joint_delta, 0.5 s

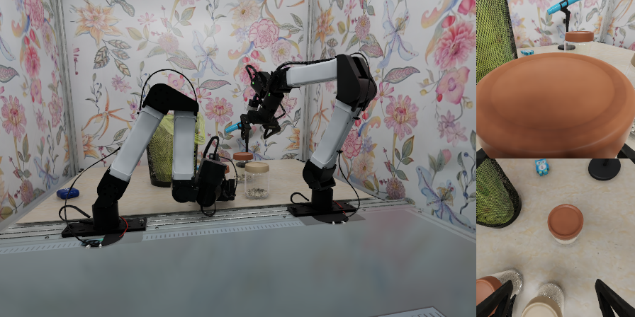R joints 28 66 61 -48 4 15, 275 -167 203, 56 24 -80, 25 -96 -11, 94. L joints -87 120 26 76 -68 -16, 175 -11 47, 95 -29 -12, -30 -95 -2, 86. Camera -796 123 331, 96 -20 -19, -21 -98 0

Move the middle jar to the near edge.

R448637537556467389501 L500500500500500500485
